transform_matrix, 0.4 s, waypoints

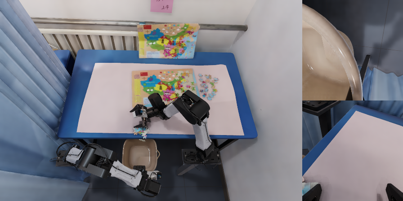R 221 38 25, -16 90 -41, 94 26 20, 94. L -66 2 -70, 36 1 -93, -93 2 -36, 3. Camera -190 -38 981, 49 -3 -87, -2 -100 2
right matrix: -0.284 0.945 -0.163 0.221 0.358 0.262 0.896 0.038 0.890 0.196 -0.412 0.025; gripper: 0.094
left matrix: -0.010 -0.933 0.361 -0.066 -1.000 0.016 0.013 0.002 -0.017 -0.360 -0.933 -0.070; gripper: 0.003

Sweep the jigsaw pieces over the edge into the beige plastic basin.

right matrix: -0.300 0.945 -0.132 0.187 0.372 0.243 0.896 0.039 0.878 0.219 -0.425 0.025; gripper: 0.095
left gripper: 0.000
